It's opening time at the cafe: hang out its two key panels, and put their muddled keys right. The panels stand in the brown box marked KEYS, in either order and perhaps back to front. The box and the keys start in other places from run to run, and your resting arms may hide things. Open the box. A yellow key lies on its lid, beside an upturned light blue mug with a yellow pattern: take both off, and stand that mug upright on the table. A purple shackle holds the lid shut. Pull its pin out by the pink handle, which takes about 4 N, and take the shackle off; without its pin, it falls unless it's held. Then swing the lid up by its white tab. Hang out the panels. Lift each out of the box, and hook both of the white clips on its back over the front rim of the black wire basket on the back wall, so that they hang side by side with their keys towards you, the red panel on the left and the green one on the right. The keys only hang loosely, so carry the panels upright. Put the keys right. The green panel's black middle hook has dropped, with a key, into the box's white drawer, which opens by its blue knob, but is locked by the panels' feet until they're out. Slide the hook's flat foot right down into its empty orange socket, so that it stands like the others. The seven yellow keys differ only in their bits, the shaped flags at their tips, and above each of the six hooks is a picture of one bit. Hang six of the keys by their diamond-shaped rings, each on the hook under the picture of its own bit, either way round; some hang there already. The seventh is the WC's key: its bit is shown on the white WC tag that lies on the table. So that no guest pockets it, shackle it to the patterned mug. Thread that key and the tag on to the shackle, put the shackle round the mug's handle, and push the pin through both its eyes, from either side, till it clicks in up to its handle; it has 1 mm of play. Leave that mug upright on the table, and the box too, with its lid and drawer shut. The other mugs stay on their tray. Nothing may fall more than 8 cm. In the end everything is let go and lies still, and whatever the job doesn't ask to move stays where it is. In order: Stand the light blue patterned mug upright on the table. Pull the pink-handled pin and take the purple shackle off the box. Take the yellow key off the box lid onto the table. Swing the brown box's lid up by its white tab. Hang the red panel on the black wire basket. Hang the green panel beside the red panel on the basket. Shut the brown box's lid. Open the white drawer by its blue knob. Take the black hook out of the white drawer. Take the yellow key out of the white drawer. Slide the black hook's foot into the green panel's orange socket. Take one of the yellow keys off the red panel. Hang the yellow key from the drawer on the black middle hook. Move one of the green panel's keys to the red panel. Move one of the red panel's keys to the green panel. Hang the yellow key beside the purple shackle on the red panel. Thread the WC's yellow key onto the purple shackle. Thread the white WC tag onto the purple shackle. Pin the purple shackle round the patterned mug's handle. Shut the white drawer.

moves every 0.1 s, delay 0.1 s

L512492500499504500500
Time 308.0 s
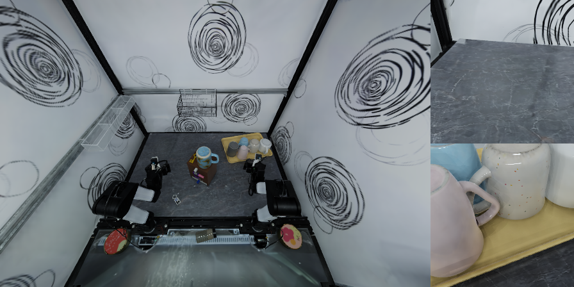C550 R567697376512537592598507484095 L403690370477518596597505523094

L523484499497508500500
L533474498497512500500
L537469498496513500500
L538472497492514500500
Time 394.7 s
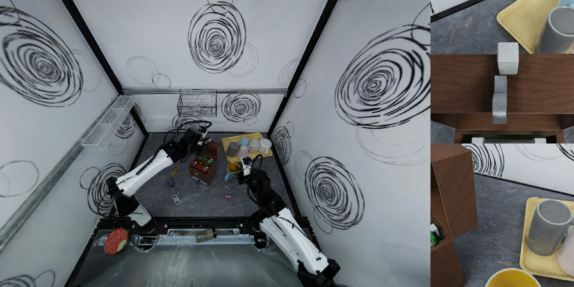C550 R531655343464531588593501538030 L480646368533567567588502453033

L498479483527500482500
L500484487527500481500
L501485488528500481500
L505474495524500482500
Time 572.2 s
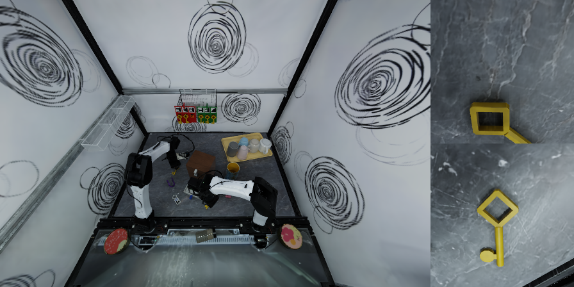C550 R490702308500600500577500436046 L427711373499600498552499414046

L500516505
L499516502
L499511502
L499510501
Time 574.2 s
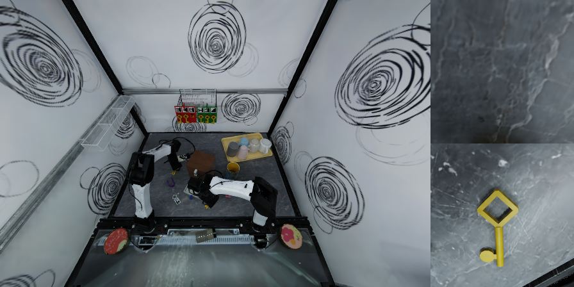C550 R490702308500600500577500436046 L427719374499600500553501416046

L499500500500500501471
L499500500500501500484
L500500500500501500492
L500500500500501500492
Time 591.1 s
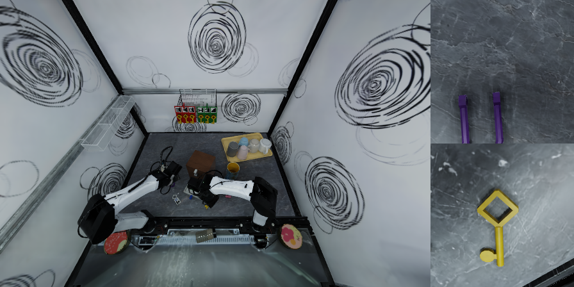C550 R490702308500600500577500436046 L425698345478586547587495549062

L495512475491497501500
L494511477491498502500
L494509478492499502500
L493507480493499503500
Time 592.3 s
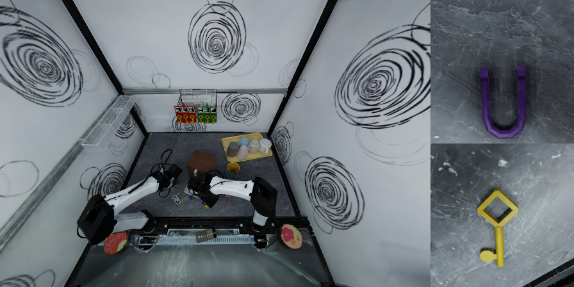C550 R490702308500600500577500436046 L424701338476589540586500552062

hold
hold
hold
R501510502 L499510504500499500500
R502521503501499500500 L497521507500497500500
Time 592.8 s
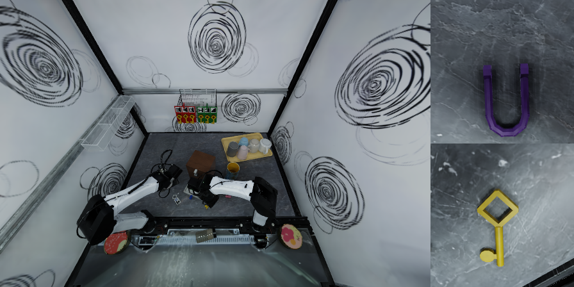C550 R490702308499600500577500436046 L424702338476589540586500552062

R502530503 L497529510500496500500
R502533503501497499500 L498529512501496499500
R499528504501497500500 L500521514503496498500
R498524505501497500500 L501516515504497497500
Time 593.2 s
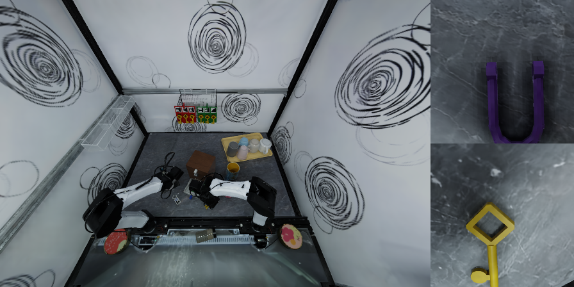C550 R491709308500600500577500436046 L423710338474589536585504553062

R498521505 L501513514504497497500
R499519504 L500513512503497498500
R501518504 L500511510502498499500
R502514504 L500508508
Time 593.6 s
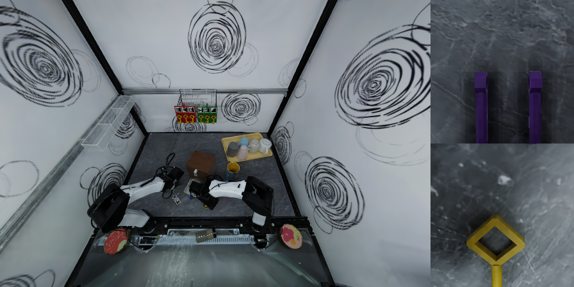C550 R490714308499600500578501437046 L423715341474589537584501555062

R502513503 L499507507
R502514503 L498508507
R503516502 L497510506
R503515502 L497510506
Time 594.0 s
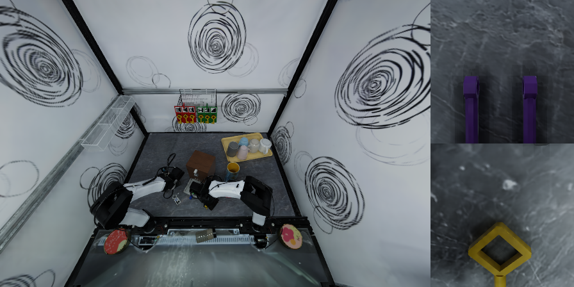C550 R490716308499600500578501438046 L423717341474589538583501555062

R504512502 L497507505
R503509503 L498504505
R504507502 L498502505
R504507502 L498502504
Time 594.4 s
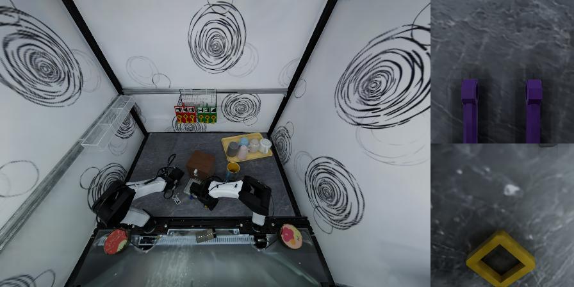C550 R489717308498600500578502438046 L423718342475589538583500556062

R504507502 L498502504
R505507502 L499502503
R504506502 L499501502
R503504501
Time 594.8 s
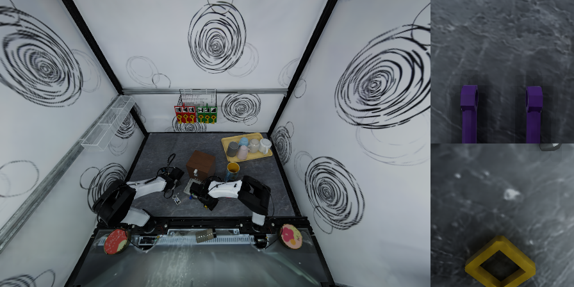C550 R490719309500600500578500438046 L423718343474589538583500556062

R501502501
hold
hold
hold
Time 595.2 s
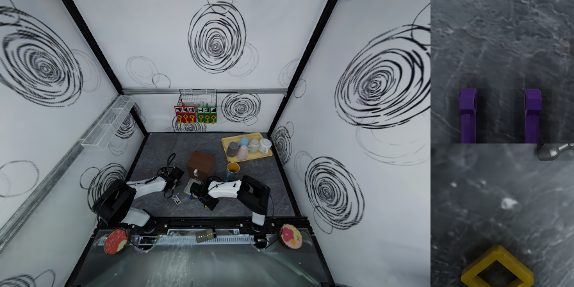C550 R490719309500600501579500438046 L423718343474589538583500556062

hold
R501500500500499500460 L500500500500500500468
R500500500500499500460 L501500500500500500468
R499500500500499501476 L501500499500500499483
R501500499500500500494 L501500499500500499492
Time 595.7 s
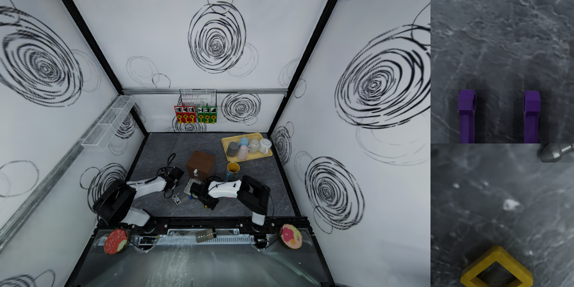C550 R490719309500600501579501439007 L423718343474589539583500556040

R501500499500500500494 L501500499500500500492
R501500499500500500494 L501500499500500500492
R501487499 L502487498500501499490
R501474499 L503474498500502499490
R502463500500496501494 L511469496501508496490
R499452502502493505494 L519466499504514494490
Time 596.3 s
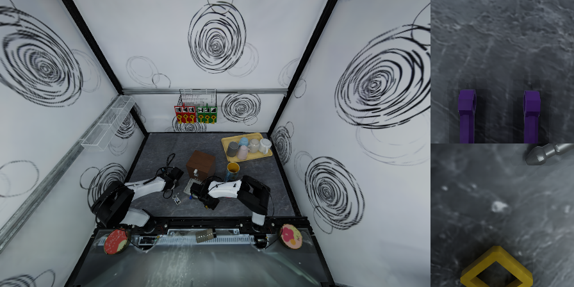C550 R492717308503600500579498439007 L423715342476589538583499555040

R498450503503486509494 L524472498505520492490
R502454502504482510494 L527477496505524491490
R504459501505478510494 L528482494505525491490
R505462500505476510494 L528485492505526491490
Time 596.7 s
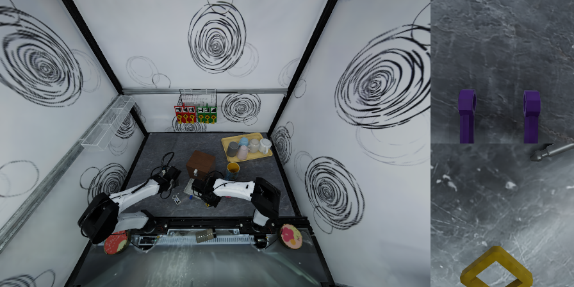C550 R492706309495600503586506449007 L428709341490589544591489541040

R506465499505475510494 L530485493506527490490
R507467498505475510494 L531483494508527490490
R506467496505474510494 L532482493509527489490
R504466495506474511494 L533482493510528489490
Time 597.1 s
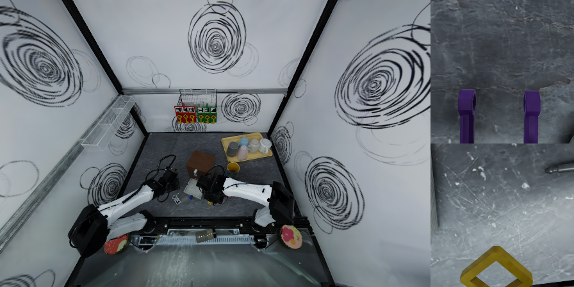C550 R495696310485599507594516470007 L435706337509588546596480519039

R503466495506474511494 L533482493511527488490
R503467494507474511494 L534481492512527488490
R503467494507474511494 L534480492513527488490
R503467493508473511494 L535479492514528487490
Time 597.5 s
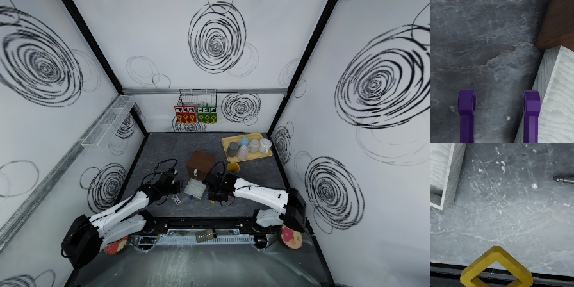C550 R498688310475596510597525495007 L442704332529584546595470494039

R503467493508474512494 L535478492515527487490
R502467492509474512494 L535478492515527487490
R501466491510474512494 L536476492516527486490
R500466491510473512494 L536475491517527486490
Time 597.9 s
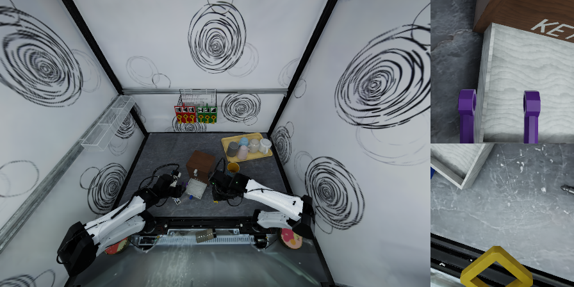C550 R501680309466593511593532519007 L449702328548577543588462470039

R500465491511474512494 L536474490518527485490
R499463491511474513494 L536472490519527485490
R497463491511476513494 L536470490519527484490
R495464492510478513494 L536469490520527484490
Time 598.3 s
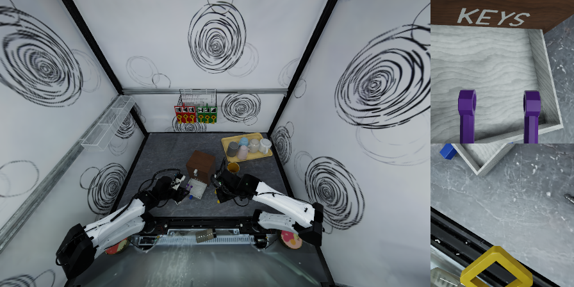C550 R504674307458590511584534542007 L456701323564568536574458448039

R492469494508484512494 L536467491521527483490
R491474496505489510494 L536466492522526483490
R490478497503493509494 L537464494523526483490
R490478498503496509494 L537463495523526483490
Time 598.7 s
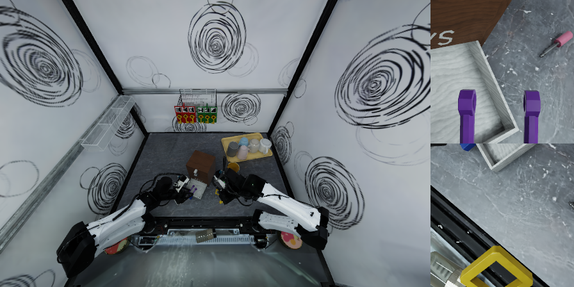C550 R505671305455589509576533555007 L465696320579555525553458426039

R489479499502497509494 L536462495524525482490
R489479499502497510494 L536460495525525481490
R490481499502498509494 L536456495526525480490
R493487500502499507494 L535456495527525480490
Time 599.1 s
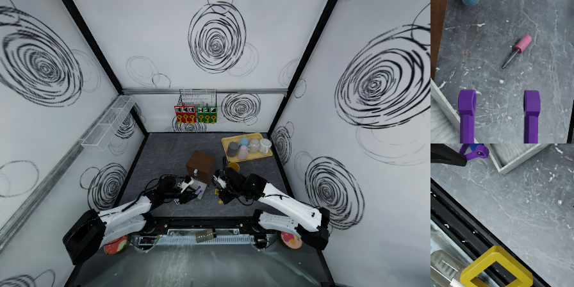C550 R504669305451587509574536557007 L472695318587547514535462414039

R495493501501500504494 L535455496527524479490
R496497501 L535453497528523478490
R497499501 L529453500525518480490
R498500501 L526453501524516481490
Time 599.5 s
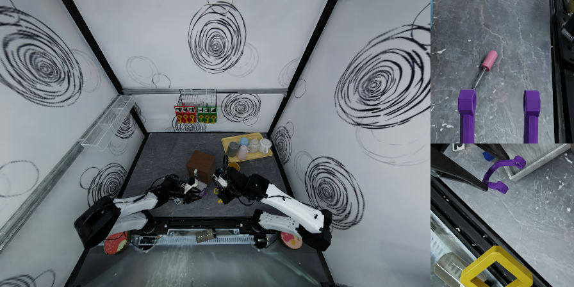C550 R503666305447584509572538558007 L480692316594535500511471405039

L524456501522515482490
L523461501520514483490
L520464500519513485490
L516466499517510486490
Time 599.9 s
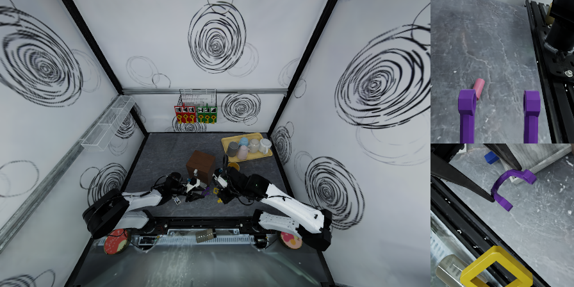C550 R502666305447584510572539558007 L484689316596528495501479402039

L516466500516510486490
L516468500516510487490
L517469501516510487490
L515469500515510487490
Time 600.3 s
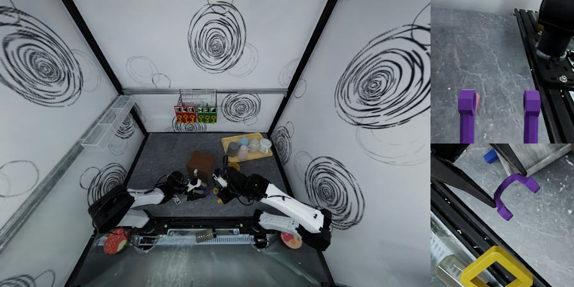C550 R502666305447584510572539557007 L486686316597523489492486401039

L513471500513508489490
L510474500512506490490
L508474500511504491490
L508476500510504492490
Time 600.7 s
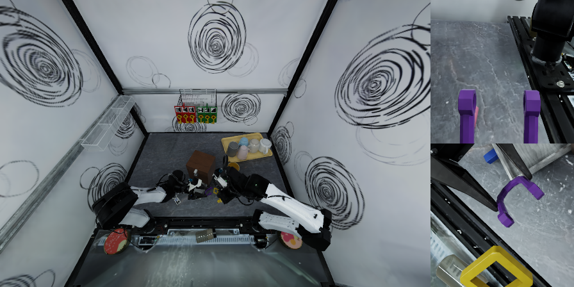C550 R502666305447584510572539557007 L488685316597520487488490401039

L508477500509504492490
L507480500508503493490
L504486500506502495490
L501493500503501498490
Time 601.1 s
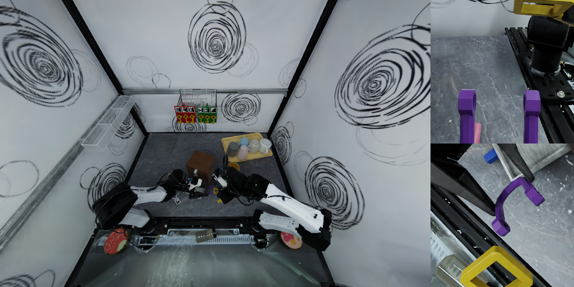C550 R502666305447584510572539557007 L489680316598516485485497401039

L500497500
L500498500
hold
hold
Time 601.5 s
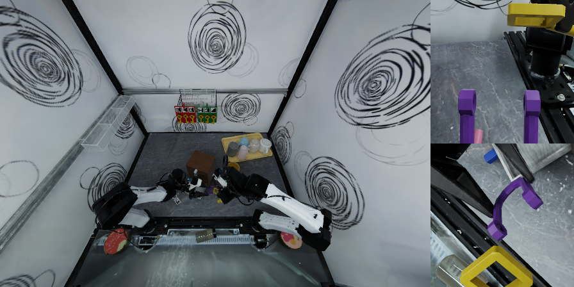C550 R502666305447584510572539557007 L490679316598514484484499401039

hold
hold
L500502501
L500502501
hold
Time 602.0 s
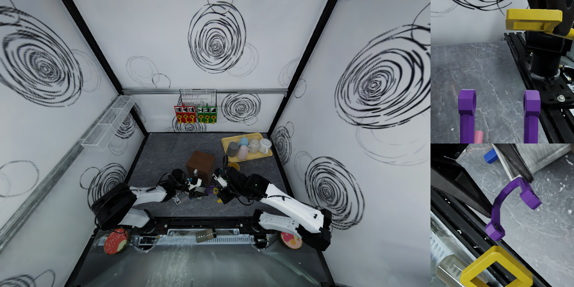C550 R502666305447584510572539557007 L490679316598514484484500401039

hold
hold
hold
hold
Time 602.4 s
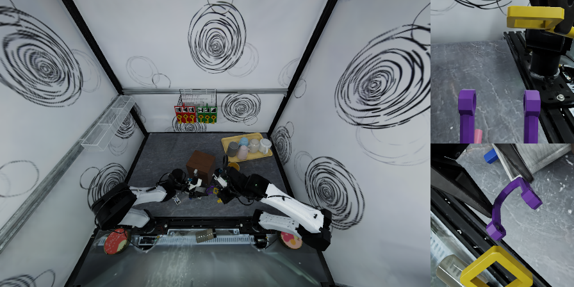C550 R502666305447584510572539557006 L490679316598515484484499401039

hold
R497505499
R494510498500499499494
R492513498
R494513499
R495512500
R495510501
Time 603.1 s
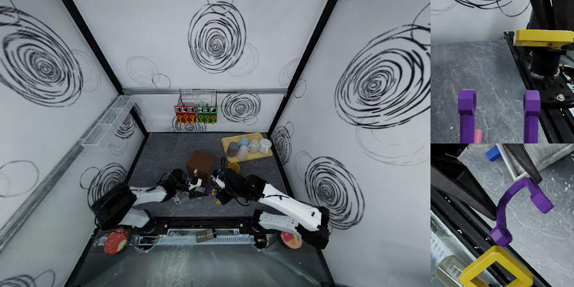C550 R501668304447584509571539558006 L490679316598515484484499401040

R495512500
R495513501
R495513501
R495511501
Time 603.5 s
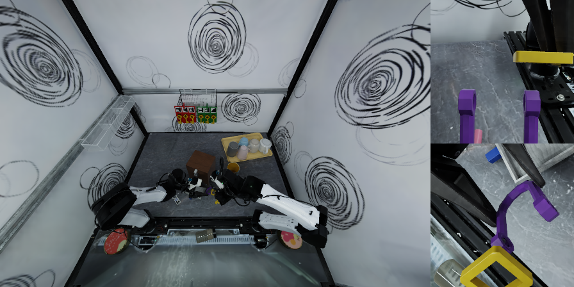C550 R499670305447584509572539558006 L490679316598515484484499401040

R496508500
R498506500
R499506500
R500506500
